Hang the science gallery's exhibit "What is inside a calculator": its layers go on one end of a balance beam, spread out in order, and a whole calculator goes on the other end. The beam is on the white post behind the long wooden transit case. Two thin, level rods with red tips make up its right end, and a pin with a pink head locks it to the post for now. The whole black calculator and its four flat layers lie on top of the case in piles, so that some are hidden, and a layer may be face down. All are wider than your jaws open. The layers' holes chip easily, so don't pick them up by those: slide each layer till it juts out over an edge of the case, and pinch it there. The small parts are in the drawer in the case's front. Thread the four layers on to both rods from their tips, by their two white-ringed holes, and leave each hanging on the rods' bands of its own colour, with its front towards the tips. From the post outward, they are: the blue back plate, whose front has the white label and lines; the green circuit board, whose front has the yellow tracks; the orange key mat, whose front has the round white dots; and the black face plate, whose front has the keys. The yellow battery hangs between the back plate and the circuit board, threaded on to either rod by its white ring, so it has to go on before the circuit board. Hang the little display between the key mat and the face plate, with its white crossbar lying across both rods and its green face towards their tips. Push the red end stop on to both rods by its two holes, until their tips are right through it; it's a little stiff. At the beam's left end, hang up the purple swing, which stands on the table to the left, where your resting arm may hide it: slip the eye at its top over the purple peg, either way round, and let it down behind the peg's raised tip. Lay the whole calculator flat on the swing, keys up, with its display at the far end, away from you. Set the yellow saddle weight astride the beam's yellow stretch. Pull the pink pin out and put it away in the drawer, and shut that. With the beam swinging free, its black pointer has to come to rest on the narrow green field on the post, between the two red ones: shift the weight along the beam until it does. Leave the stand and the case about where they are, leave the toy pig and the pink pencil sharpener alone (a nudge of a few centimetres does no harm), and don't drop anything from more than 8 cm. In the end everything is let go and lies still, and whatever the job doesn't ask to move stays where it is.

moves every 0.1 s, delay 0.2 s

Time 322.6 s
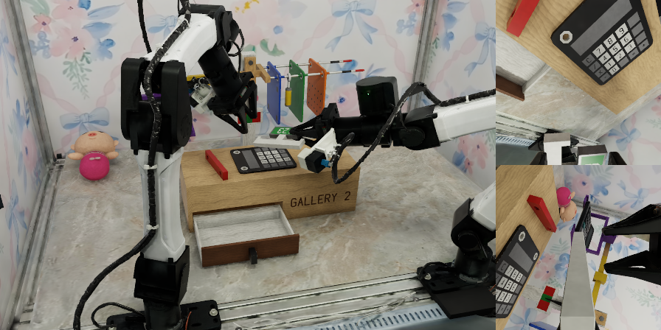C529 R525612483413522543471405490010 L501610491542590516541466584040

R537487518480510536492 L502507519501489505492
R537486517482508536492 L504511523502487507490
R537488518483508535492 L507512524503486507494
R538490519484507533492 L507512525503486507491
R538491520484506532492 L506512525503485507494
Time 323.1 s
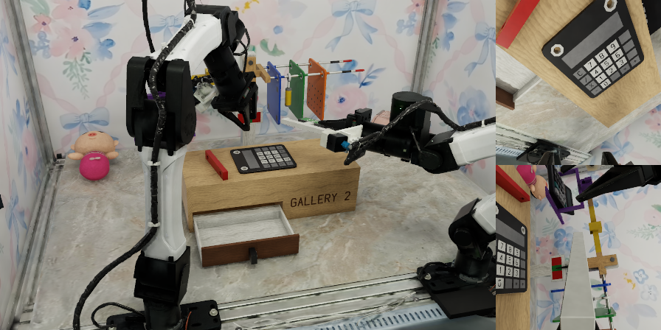C529 R542612494419499559514403518010 L502612497535591520536467587029

R539492521486505530492 L505512525504485508491
R539494521487504528492 L506511525504485508494
R538497522487504526491 L506510525504485508491
R537500523487503525491 L505511526504485508494
R537502523487503524491 L504512525504485508493
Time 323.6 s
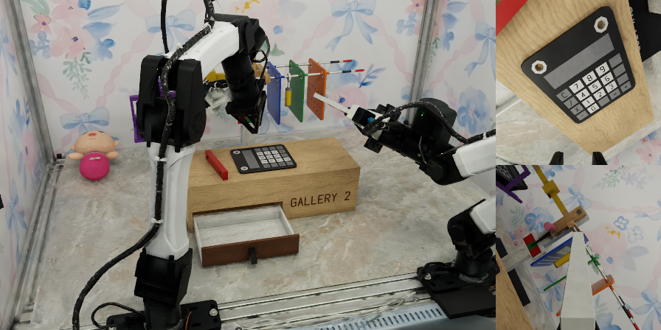C529 R558609505433483572550418528010 L506618504523594525527469591016

R537504524487503524491 L504512524504485508500
R537505523486504524491 L507511523504487507491
R537505524486504524491 L509511522503489507494
R538505525486505524491 L506507515503492505500
R538504527487506524491 L502504509502494503500
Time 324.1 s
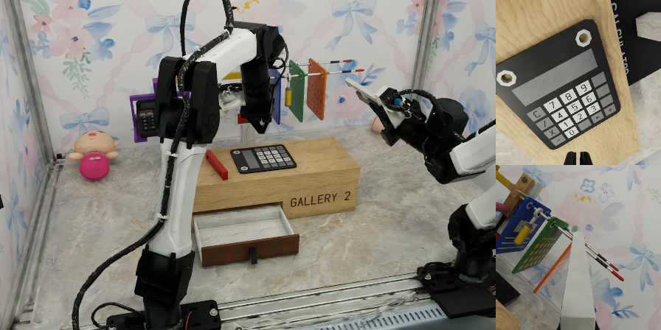C529 R574609518448479583574442532010 L509624512510595530517468593000

R535500529488506523491 L497501502501496502500
R533496531490507522491 L497499502501497502500
R528496535490508522491 L498499502
R525499540489509521491 L498499502
R514501550488510520491
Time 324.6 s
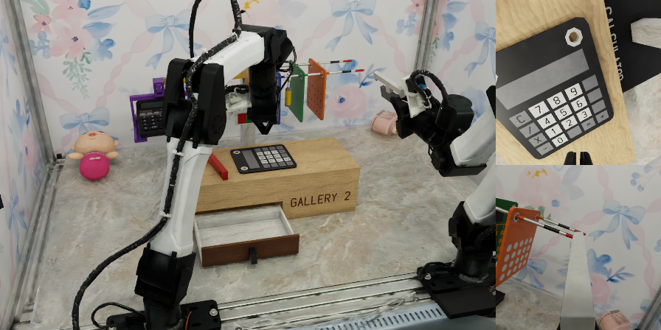C529 R589609531464481591590469530010 L511625515506595532513467594000

R506502558488511519491
R493504561489509517491 L500503499
R484505559489507514492 L500503498
R481507543492505509492 L500502498
R482507529494504505491
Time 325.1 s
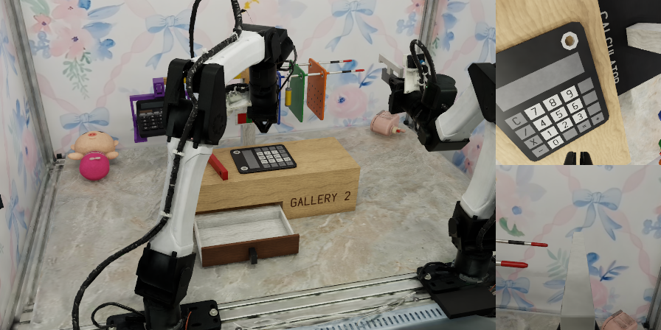C529 R591605553477484596597493522010 L511625516505594533512466593000

R482510518496502502491
R479511515496501501491
R486511511497500500491
R493511506497501500491
R499510503497501499491
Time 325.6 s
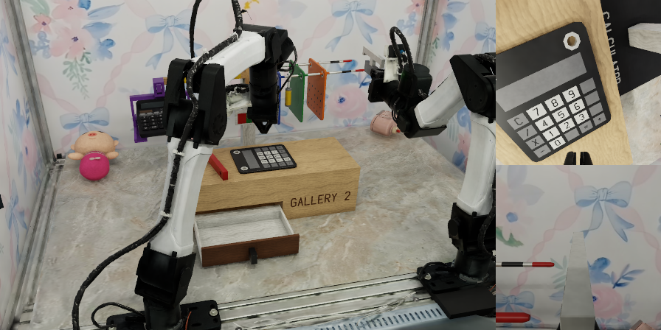C529 R582604564480485597598500521010 L511625515504594533512467594000

R500510502497501499491
R500510502497501499491
R500509502
R500509502
R499507501
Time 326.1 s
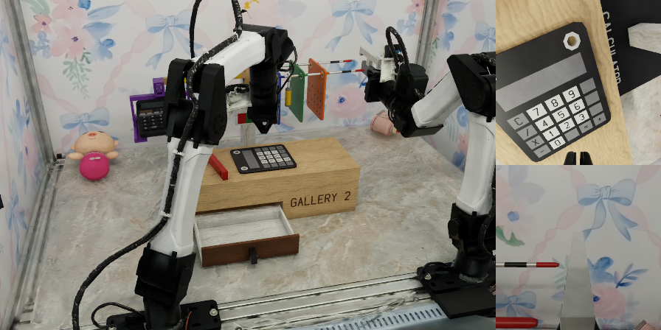C529 R581604564480485597598500520010 L511625515504594533512467594000

R499505500
R499502500
hold
hold
hold
